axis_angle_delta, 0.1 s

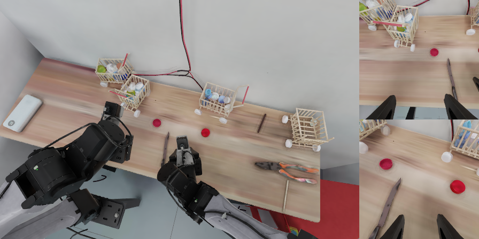R 255 57 71, 75 25 -61, 36 -93 6, 47. L 225 242 204, 61 4 -79, 2 -100 -4, 66. Camera 109 33 751, 35 9 -93, 25 -97 0

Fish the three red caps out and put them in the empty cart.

right position: 1.4 -1.5 0.7; rotation: -0.20 0.71 0.67 9.4; gripper: 4.7
left position: -0.4 -2.2 -2.0; rotation: -0.03 -0.80 0.59 9.6; gripper: 6.3
